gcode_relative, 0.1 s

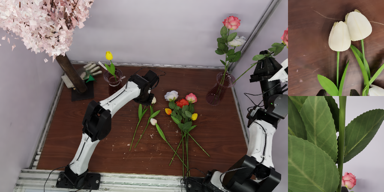R 381 -410 510, 86 20 47, 23 -97 1, 3. L 408 12 97, 21 -7 -98, -33 -94 0, 28. Camera -91 4 959, 53 1 -85, 4 -100 1

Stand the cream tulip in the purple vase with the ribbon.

T1 G91 G1 X11.0 Y-2.3 Z-5.5 A0.0 B-0.5 C1.5 S0.0
T2 G91 G1 X3.0 Y-2.9 Z-14.4 A0.5 B2.0 C-0.4 S29.4
